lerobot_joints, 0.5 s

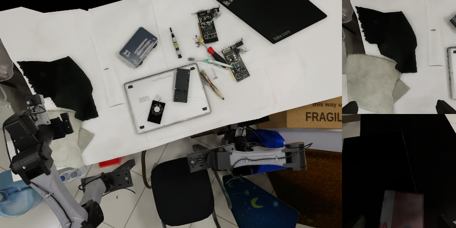R joints -99 160 31 37 -49 -90, 108 -405 118, 75 -10 -66, -16 -99 -3, 83. L joints 13 76 99 -84 6 12, 274 281 633, 49 2 -87, 1 -100 -2, 92. Camera 144 -79 1554, 6 -2 -100, -23 -97 0
{"right_j1.pos": -98.6, "right_j2.pos": 159.8, "right_j3.pos": 31.5, "right_j4.pos": 37.1, "right_j5.pos": -48.6, "right_j6.pos": -89.8, "right_grip.pos": 91, "left_j1.pos": 13.2, "left_j2.pos": 76.0, "left_j3.pos": 99.0, "left_j4.pos": -83.6, "left_j5.pos": 5.7, "left_j6.pos": 11.8, "left_grip.pos": 100}

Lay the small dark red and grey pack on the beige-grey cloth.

{"right_j1.pos": -98.1, "right_j2.pos": 162.9, "right_j3.pos": 33.2, "right_j4.pos": 40.0, "right_j5.pos": -50.3, "right_j6.pos": -89.5, "right_grip.pos": 90, "left_j1.pos": 13.2, "left_j2.pos": 76.0, "left_j3.pos": 99.0, "left_j4.pos": -83.6, "left_j5.pos": 5.7, "left_j6.pos": 11.8, "left_grip.pos": 100}
